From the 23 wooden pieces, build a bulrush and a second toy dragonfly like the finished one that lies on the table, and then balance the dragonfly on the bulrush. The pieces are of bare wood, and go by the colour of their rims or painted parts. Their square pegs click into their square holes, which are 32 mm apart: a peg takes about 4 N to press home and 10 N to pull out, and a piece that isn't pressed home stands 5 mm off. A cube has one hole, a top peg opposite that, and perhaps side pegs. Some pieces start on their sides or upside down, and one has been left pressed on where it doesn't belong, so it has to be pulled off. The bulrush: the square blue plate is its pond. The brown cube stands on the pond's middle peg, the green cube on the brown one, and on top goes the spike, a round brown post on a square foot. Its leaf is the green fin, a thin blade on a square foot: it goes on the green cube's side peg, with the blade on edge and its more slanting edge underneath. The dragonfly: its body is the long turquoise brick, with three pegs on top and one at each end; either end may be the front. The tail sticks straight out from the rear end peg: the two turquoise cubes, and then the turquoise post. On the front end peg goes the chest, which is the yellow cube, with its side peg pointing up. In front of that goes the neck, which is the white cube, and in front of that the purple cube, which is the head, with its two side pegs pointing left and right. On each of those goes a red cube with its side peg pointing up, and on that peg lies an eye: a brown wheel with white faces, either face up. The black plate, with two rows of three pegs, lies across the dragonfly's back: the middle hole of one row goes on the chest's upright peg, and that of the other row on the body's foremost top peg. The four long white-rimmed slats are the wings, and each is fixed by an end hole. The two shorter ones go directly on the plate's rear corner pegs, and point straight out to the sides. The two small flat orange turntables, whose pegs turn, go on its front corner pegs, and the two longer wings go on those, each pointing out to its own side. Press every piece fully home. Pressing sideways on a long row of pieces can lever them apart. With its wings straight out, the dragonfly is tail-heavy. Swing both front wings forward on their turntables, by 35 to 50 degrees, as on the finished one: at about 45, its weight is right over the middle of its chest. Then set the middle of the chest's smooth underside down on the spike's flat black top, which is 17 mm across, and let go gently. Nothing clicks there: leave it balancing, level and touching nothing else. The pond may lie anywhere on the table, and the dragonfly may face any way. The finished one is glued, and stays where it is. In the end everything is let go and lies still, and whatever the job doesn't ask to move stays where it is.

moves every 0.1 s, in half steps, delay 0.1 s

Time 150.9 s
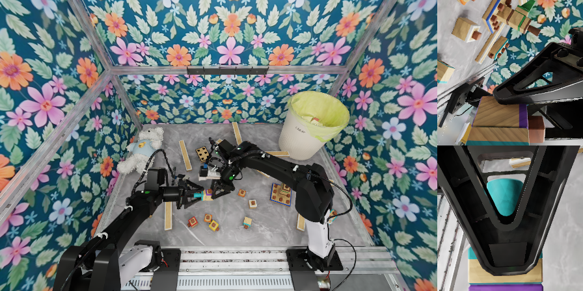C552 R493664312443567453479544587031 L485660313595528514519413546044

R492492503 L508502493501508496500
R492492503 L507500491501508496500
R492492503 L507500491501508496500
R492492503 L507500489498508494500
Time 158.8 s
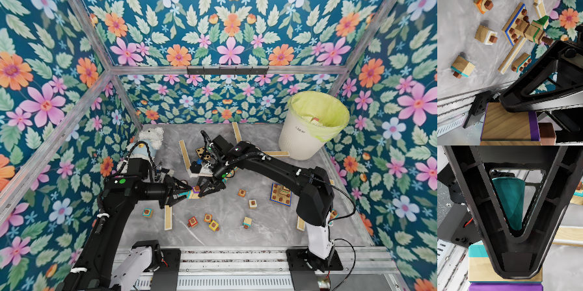C552 R480649308430550449459530586031 L474645309584550520538418543030

R587606518486520437490 L484470502512492511490
R587606518486520437490 L484470502512492511490
R587606518486520437490 L482470502512492511490
R587606518486520437490 L482470502512492511490
R589606518486520437490 L484470502512492511490
R588606520486520437490 L484470502512492511490
R589606518486520437490 L484470503512492511490
R589606518486520437490 L484470503512492511490
R589606518486520437490 L478462497512490515490
R589606518486520437490 L471456491510486522490
R589606520486520437490 L471442489515486524490
R592610521488522434490 L471432491521486522490
R595618524486524431490 L475440494519488519490
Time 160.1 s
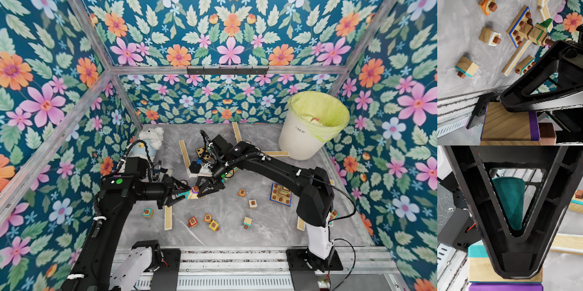C552 R479647308429548448457528586031 L473643308582553521541420544030

R600626525485526427490 L477452495518488515490
R600636526482526424490 L480462496515490512490
R602638526481526422490 L480464498515490512490
R602638526481526422490 L480464498515490512490
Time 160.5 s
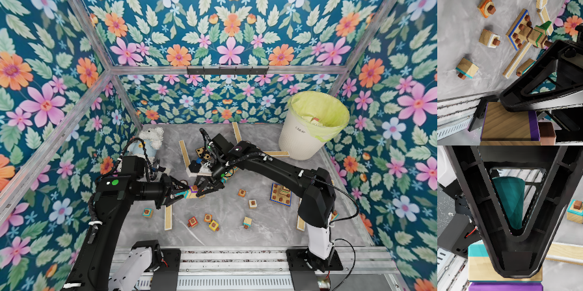C552 R478645307428546449455525586031 L473640307580555523543420542030

R602638526481526422490 L480464498515490512490
R602638526481526422490 L480464498515490512490
R602638526481526422490 L480464498515490512490
R602638526481526422490 L480464498515490512490
R602638526481526422490 L480464498515490512490
R602638526481526422490 L480464498515490512490
R602638526481526422490 L480464498515490512490
R603638528481526422490 L480464498515490512490
R602638526481526422490 L500500500500500500490
R603638528481526422490
R602638526481526422490
R597630528483526428490 L495492498
R594628526484524429490 L490488497504496505490
R594628526484524429490 L490488497504496505490
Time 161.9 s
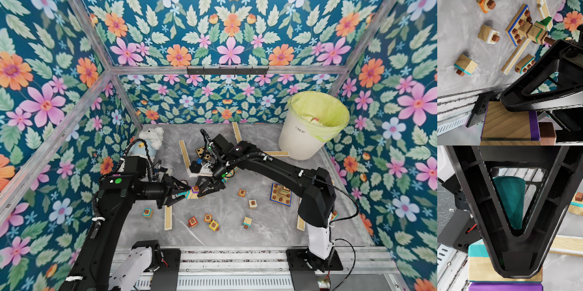C552 R480646307429548449456527586031 L474642307582554521541420544030

R594628526484524429490 L490486497505496507490
R594626526484524429490 L490486497505496507490
R592626527484524429490 L487484500510490511490
R592626527484524429490 L484480502516484516490
R592626527484524429490 L485480495510490518490
R591626525484524429490 L490480489505496520490
R592628527485524427490 L492476494504506511490
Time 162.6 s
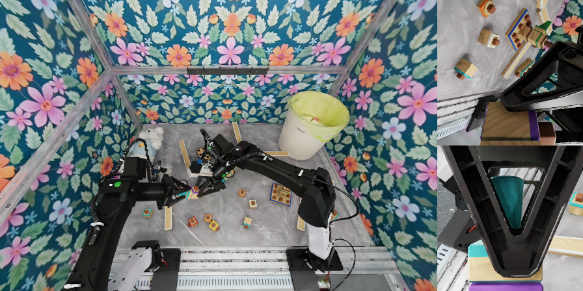C552 R480646307429547449456527586031 L474641307581554523542420543030

R592628527485526427490 L492470503503512503490
R592628527483526428490 L489472506508510497490
R591628523483524428490 L487474505510504492490
R589626520486522431490 L484474503517492494490
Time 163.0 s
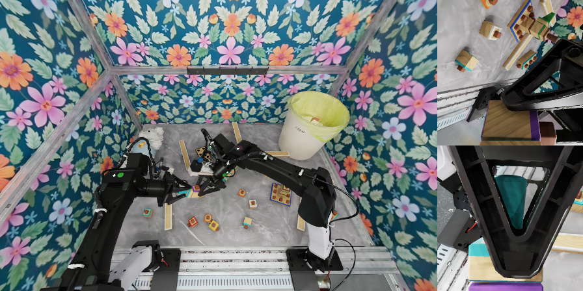C552 R480646308428548449458528586031 L474642309583554517542421545030

R589626520486520431490 L483476506518484496490
R564594507489512451490 L493484492515484501490
R518528485495500480490 L493502486506480511490
R489482474501494504490 L494506489497486516490
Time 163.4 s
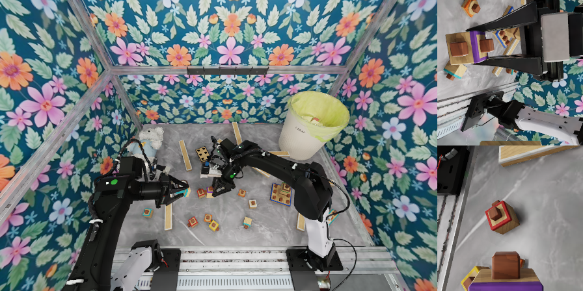C552 R494665315441567454482545588031 L472638308584549525538416538030

R480468479502494512490 L493504498491492518490
R482466491503496514490 L491508510488496515490
R487468500503500514490 L486506515487494511490
R491468503503500514490 L485506512491494512490
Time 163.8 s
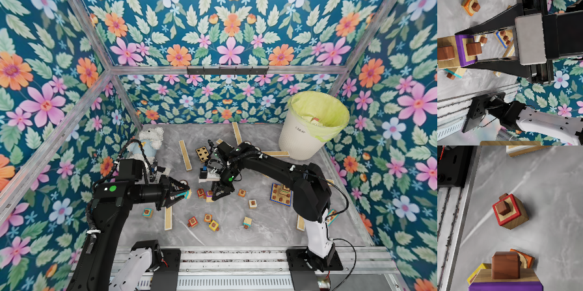C552 R494667311446569452481545587031 L473638307583550526539416538030

R492472503502500512490 L487504505495494510490
R494484502501500508490 L488498502498494511490
R495496504 L488498502498494511490
R498504505 L488498502498494511490
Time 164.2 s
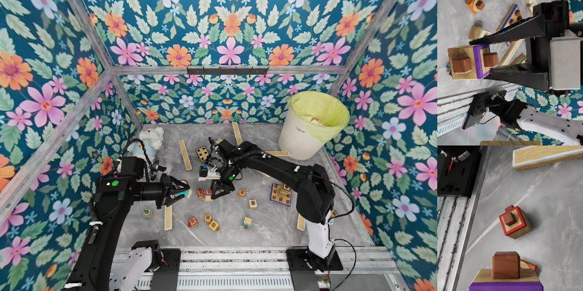C552 R493662311442566453478543587031 L473639307583551524539417540030

R499504504 L490502501497494510490
R501506504 L492506501496494508490
R501506502 L494506500496496506490
R500506500 L496502501
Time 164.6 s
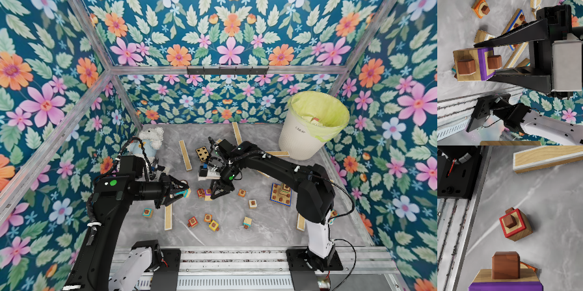C552 R492662311442566453478543587031 L472639307580554525542419541030

R500506500
R500506500
R501506502
R500506500
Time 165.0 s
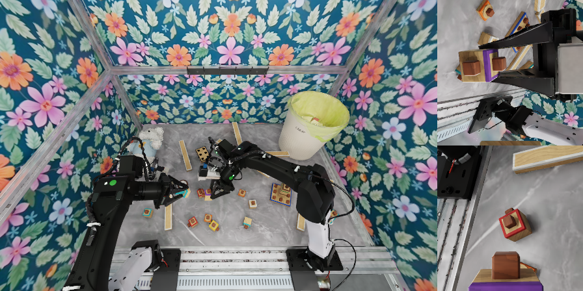C552 R492662311441566453478543588031 L472639308579555525543420542030

R519514506506500498490
R538520512514500497490
R577532515526502491490
R608530524541504490490
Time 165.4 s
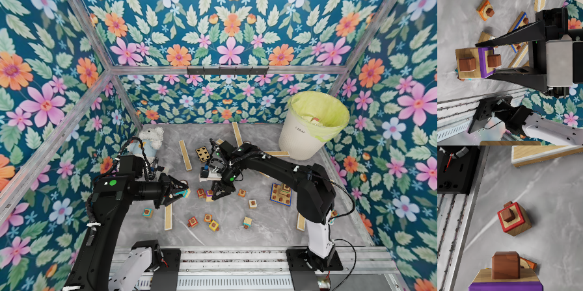C552 R495666311443567453479544588031 L472639308579555525543420542030

R632524526555506487490
R643524528564508484490
R648528523564506482490
R648534518562506483490
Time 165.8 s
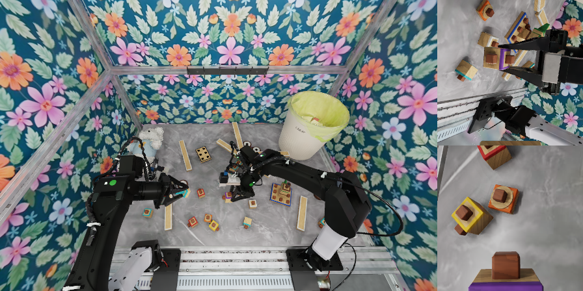C552 R516670312446578470487527595031 L472639308579555525543420542030

R630538520552506484490
R615542521542506487490
R575546520528504490490
R549550513518500492490
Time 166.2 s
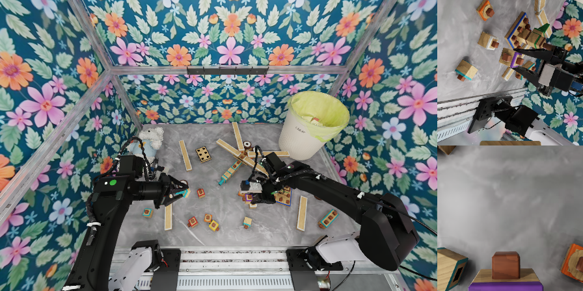C552 R537676312449586491495508600031 L472639308579555525543420542030

R523542507512496492490
R513532502508496493490
R510522505507496495490
R510518503506498494490
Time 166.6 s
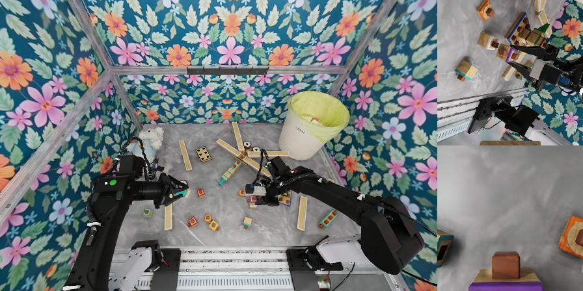C552 R541680313451587494496505600031 L472639308579555525543420542030

R509514501504498494490
R508512499504498494490
R511512500502498493490
R510512499502498493490
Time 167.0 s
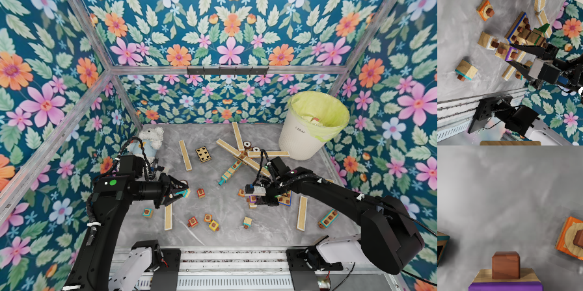C552 R541681313450587495495503600031 L472639308579555525543420542030

R508510499
R506508498
R504506499
R502504499
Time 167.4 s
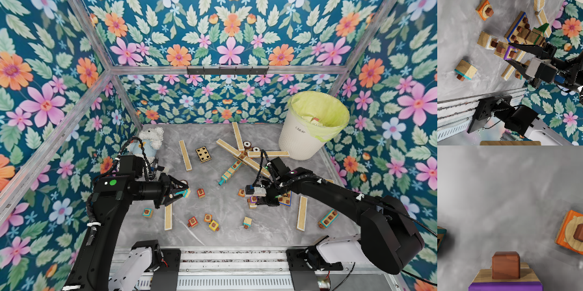C552 R542682314452588496495502600031 L472639308580555525543420542030

R501504497
hold
hold
hold
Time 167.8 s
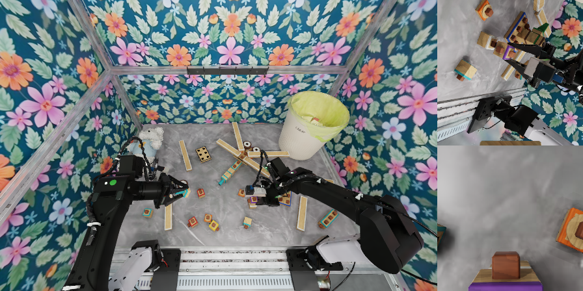C552 R542683313453588496495502600031 L472639308580555525542420542030

hold
R500484500501506502490
R500468500501510502490
R499478503501510502490
R498492505503508503490
R496500506503506503490
R497506503
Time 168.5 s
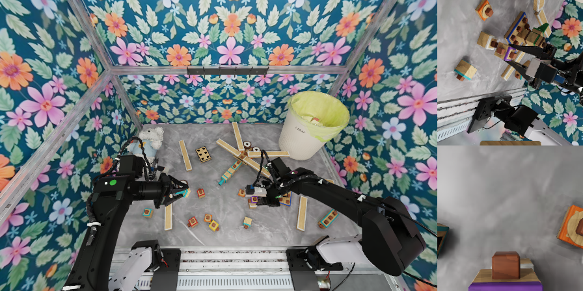C552 R543682313453588496497503600031 L472639308580555525542420542030

R497502503
R496498506
R496494508
R496492508
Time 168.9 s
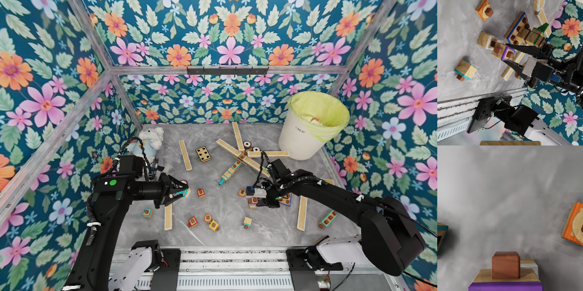C552 R543684313453588496497503600031 L472639308580555525542420542030

R496492506
R496492506
R498492505
R497494503
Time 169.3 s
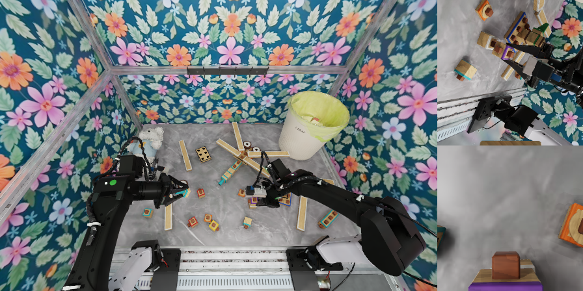C552 R543684313453588497498502600031 L472639308580555525542420542030

R499494503
R499494503
R498496501
hold
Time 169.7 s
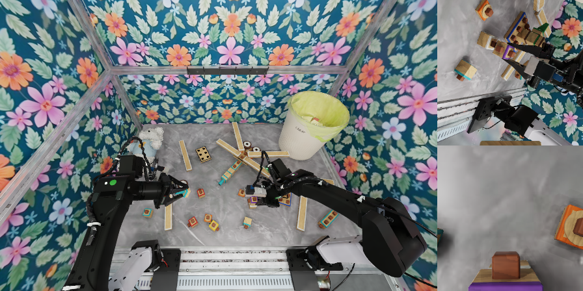C552 R542683313452588498499502600031 L472639308580555525542420542030

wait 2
R500482500
R498466501
R499478503
R496496506
R500514500
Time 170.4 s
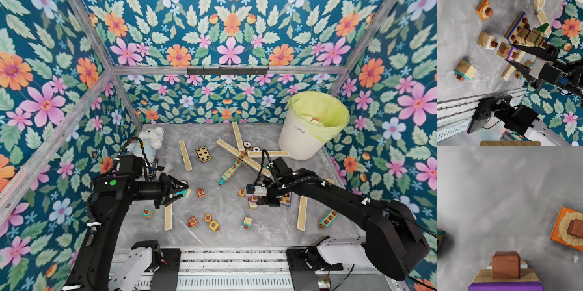C552 R542680314452588499499501600031 L472639308580555525543420542030

R501520497
R501520496
R501516496
R499510498
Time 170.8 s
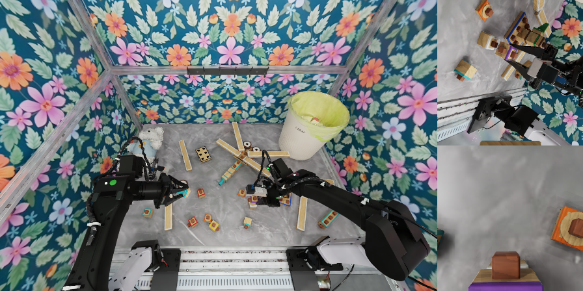C552 R542681314452587499499500600031 L472639308580555525543420542030

R499510498
R501510497
R501510497
R501510497
R501510497
R501506497
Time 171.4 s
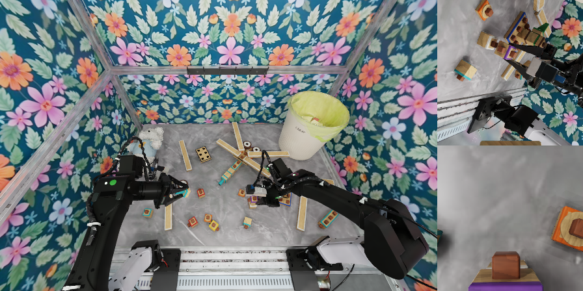C552 R542682314452588499499501600031 L472639308580555525543420542030

hold
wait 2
R500484500500504500490
R500468500500506500490
R499478503500506500490
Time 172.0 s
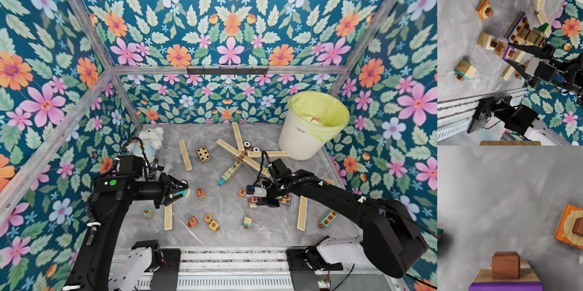C552 R543683313452588498499502600031 L472639308580555525543420542030

R496488508504506501490
R496496508505506502490
R498502505503504501490
hold
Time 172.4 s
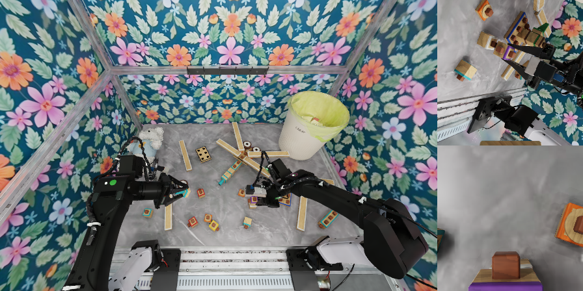C552 R543683313453588498501502600031 L472639308580555525543420542030

R499496503
R499496504
R499496503
R499496503
R499496503
R499496503
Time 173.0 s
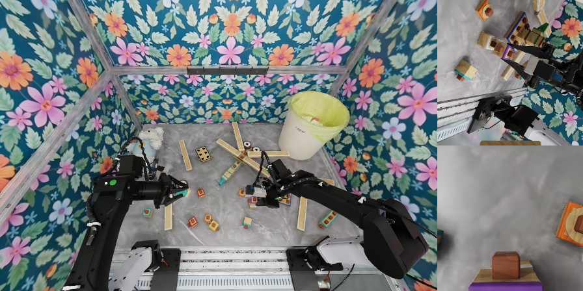C552 R543683313453588499502502600031 L472639308580555525543420542030

R499496503
R499496503
R499496503
R499496503
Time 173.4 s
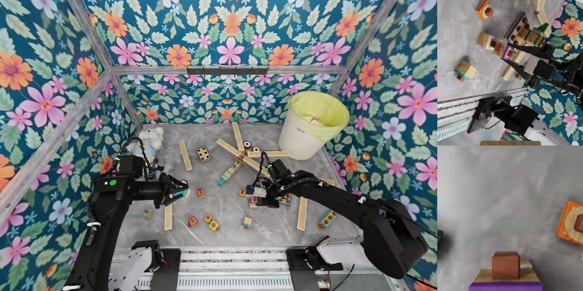C552 R543683313453588499502502600031 L472639308580555525543420542030

R499496503
R499496503
R500498506509492501490
R499498509516484503490
R501500508517484500490
R504504505515484501490
R504506501508488499490
R506506498506492500490
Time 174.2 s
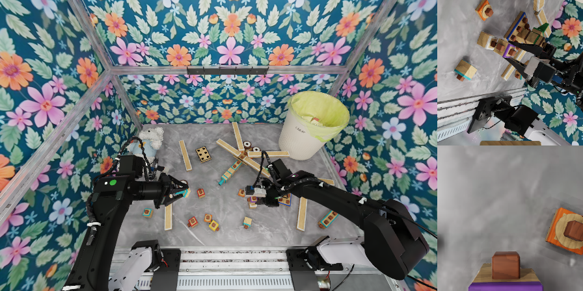C552 R542683315452588502497496600031 L472639308580555525543420542030

R506504498504494499490
R506504498
R506504498
R505504496
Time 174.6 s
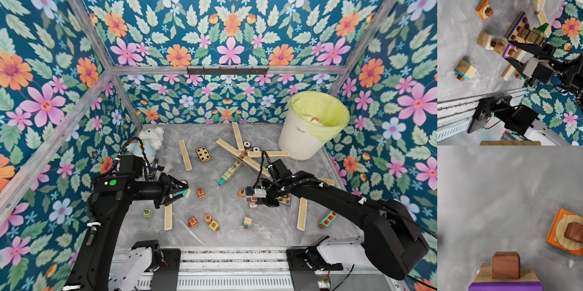C552 R542683315452588502495495600031 L472639308580555525543420542030

R505502496
R504502499
hold
hold
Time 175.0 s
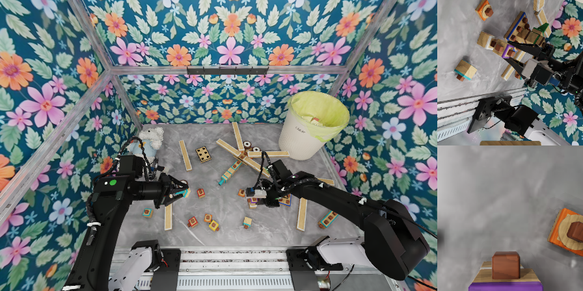C552 R542683314452588502493494600031 L472639308580555525543420542030

hold
R499502498
R497502497
R497502497
R495500498
R495500498
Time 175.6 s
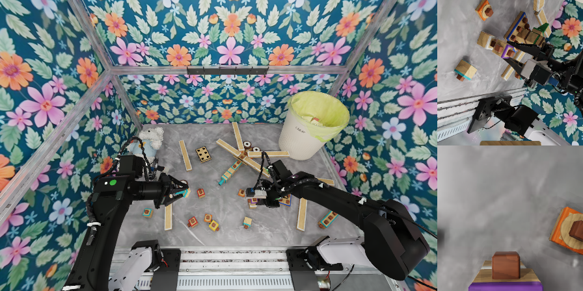C552 R543684314453588502493494600031 L472639308580555525543420542030

R495500498
R495498498
R494498500
R494498500
R494498500
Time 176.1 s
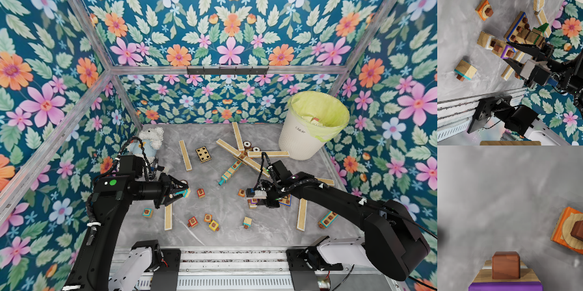C552 R543684314453588502493494600031 L472639308580555525543420542030

R496498501
hold
hold
hold
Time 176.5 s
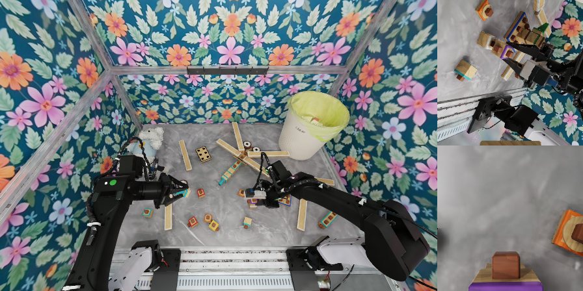C552 R542684314452588502493494600031 L472639308580555525543420542030

R497498503503500503490
R497496503506502504490
R496496501505502502490
hold
